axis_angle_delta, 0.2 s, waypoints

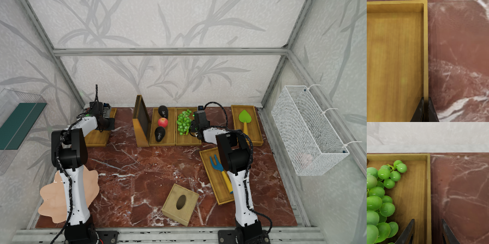R 589 -158 26, 80 0 -61, 1 -100 0, 34. L 581 359 20, 56 -1 -83, -1 -100 0, 5. Camera -122 -61 886, 64 0 -77, -1 -100 0

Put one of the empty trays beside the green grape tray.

right position: -0.8 -0.2 1.7; rotation: -0.20 0.97 0.14 2.6; gripper: 3.4
left position: 0.0 -0.1 3.7; rotation: 0.76 -0.51 0.41 0.4; gripper: 0.0
